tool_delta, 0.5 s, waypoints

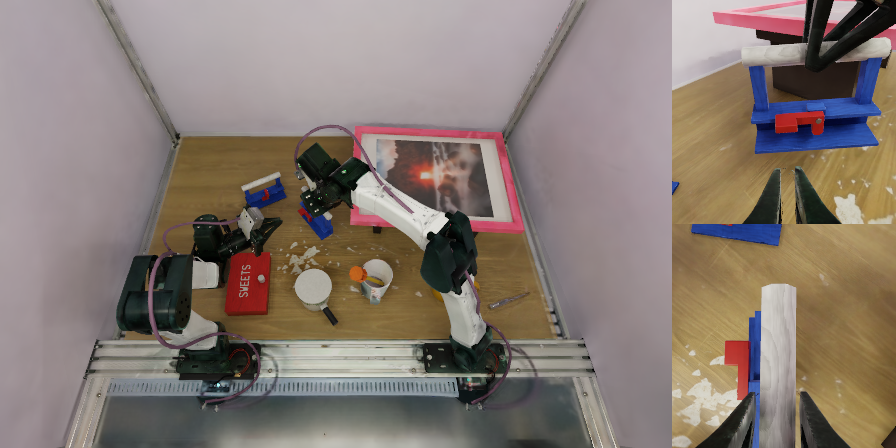R -50 786 532, -29 88 38, 80 1 60, 16. L -155 819 490, 81 13 57, 57 0 -82, 0. Camera 950, 0 86 51, 100 0 0

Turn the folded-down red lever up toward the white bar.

R511502477498505503484 L500500500
